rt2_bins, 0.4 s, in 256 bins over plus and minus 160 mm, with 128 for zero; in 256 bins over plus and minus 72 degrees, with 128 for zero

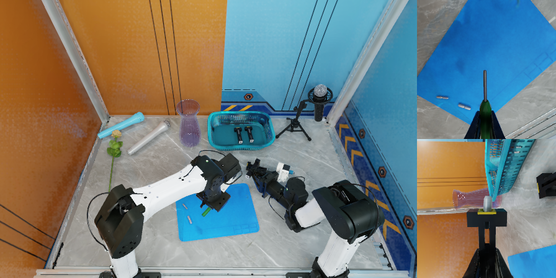R 360 -122 107, 77 63 -11, -9 -7 -99, 16. L 229 32 114, 10 -8 -99, -66 -75 0, 11. Camera -132 55 900, 64 0 -77, 0 -100 1

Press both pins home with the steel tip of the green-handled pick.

0 129 125 128 84 83 144 255 128 128 129 128 128 128 255
